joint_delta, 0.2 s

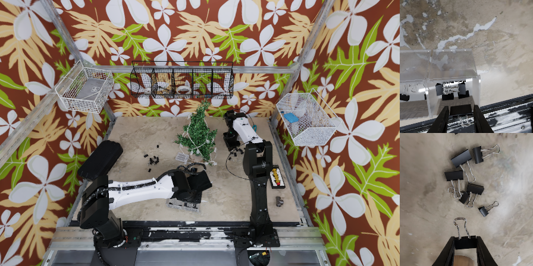R joints 10 132 119 -77 0 84, 443 -227 73, -1 1 -100, -96 -26 1, 25. L joints -68 99 75 -54 -9 -58, 153 -24 103, 21 -14 -97, -21 -97 10, 26. Camera -116 -51 891, 64 0 -77, 0 -100 0

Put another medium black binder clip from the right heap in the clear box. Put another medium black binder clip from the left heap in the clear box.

R500500500500500500487 L498516505504485490486
